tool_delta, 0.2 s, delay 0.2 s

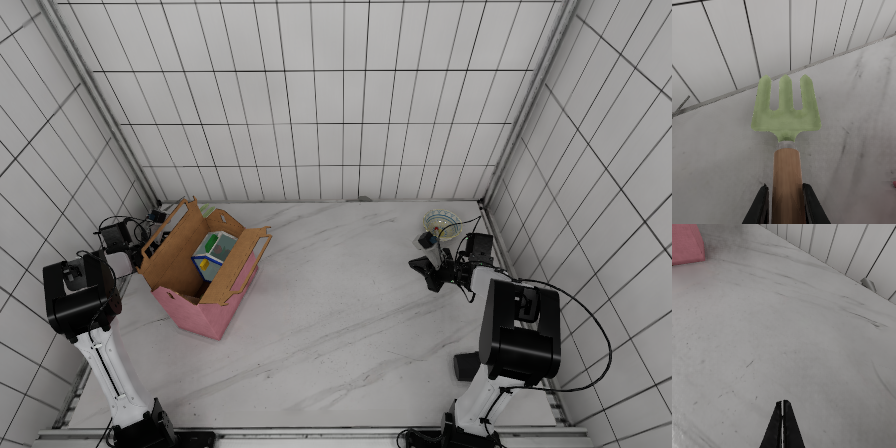R 201 791 540, -68 50 54, 61 -3 79, 0. L -482 828 669, 41 43 80, 89 1 -46, 23. Camera 898, -1 75 66, 100 1 0

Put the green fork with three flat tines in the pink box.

R500500500500500500500 L582467443519504508478
